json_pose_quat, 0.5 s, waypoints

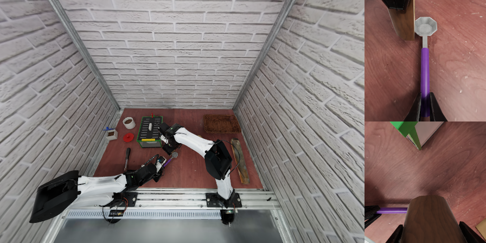R 279 8 96, 8 11 -99, 76 -64 -1, 72. L 174 71 27, 55 -48 -69, -66 -75 0, 12. Camera -52 -55 810, 62 -1 -78, 0 -100 1
{"right": {"position": [0.279, 0.008, 0.096], "rotation": [0.034, -0.905, -0.420, -0.060], "gripper": 0.072}, "left": {"position": [0.174, 0.071, 0.027], "rotation": [0.139, 0.859, -0.324, 0.370], "gripper": 0.012}}

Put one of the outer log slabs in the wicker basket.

{"right": {"position": [0.284, 0.011, 0.117], "rotation": [0.047, -0.902, -0.419, -0.094], "gripper": 0.066}, "left": {"gripper": 0.006}}
